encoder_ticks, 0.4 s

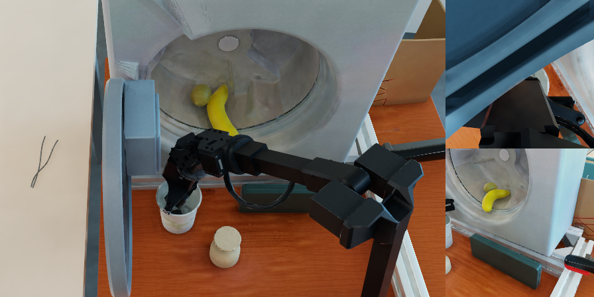R joints 40 12 25 7 42 -24, 248 222 79, 10 17 -98, 86 -52 -1, 18. Camera -207 247 842, 58 -10 -81, -6 -99 9
2500,2183,2328,2123,2527,1776,18

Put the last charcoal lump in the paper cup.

2499,2219,2322,2127,2508,1769,3
